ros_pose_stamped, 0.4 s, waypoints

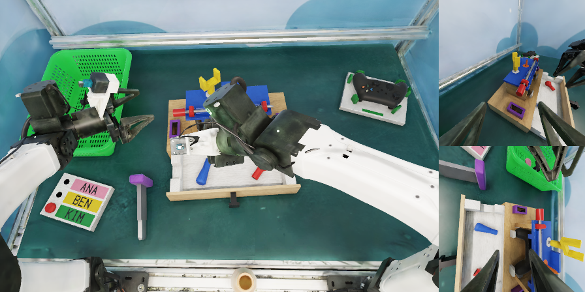R 297 58 181, 43 50 -75, 84 8 54, 45. L 371 216 209, 52 -83 -21, -85 -53 0, 79. Camera 2 6 708, 47 5 -88, 2 -100 -5
right_pose: {position: {x: 0.2970, y: 0.0584, z: 0.1813}, orientation: {x: 0.576, y: 0.736, z: 0.355, w: 0.015}}
right_gripper: {position: 0.0448}
left_pose: {position: {x: 0.3711, y: 0.2158, z: 0.2085}, orientation: {x: 0.680, y: -0.376, z: 0.551, w: 0.305}}
left_gripper: {position: 0.0794}

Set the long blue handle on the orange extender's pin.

right_pose: {position: {x: 0.2635, y: 0.0614, z: 0.1541}, orientation: {x: 0.458, y: 0.857, z: 0.230, w: 0.051}}
right_gripper: {position: 0.0442}
left_gripper: {position: 0.0803}
